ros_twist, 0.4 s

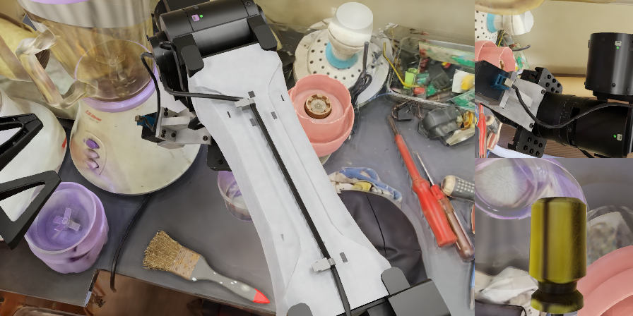R 395 14 164, 22 -23 -95, 98 6 21, 6. L 283 205 298, 77 -61 -18, 10 -16 98, 94. Camera 123 -1 666, 45 6 -89, 14 -99 0

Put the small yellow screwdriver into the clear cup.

right_twist: {linear: {x: -0.001, y: 0.002, z: -0.020}, angular: {x: -0.34, y: -0.04, z: 0.18}}
right_gripper: {position: 0.000}
left_twist: {linear: {x: 0.000, y: 0.000, z: 0.000}, angular: {x: 0.00, y: 0.00, z: 0.00}}
left_gripper: {position: 0.095}
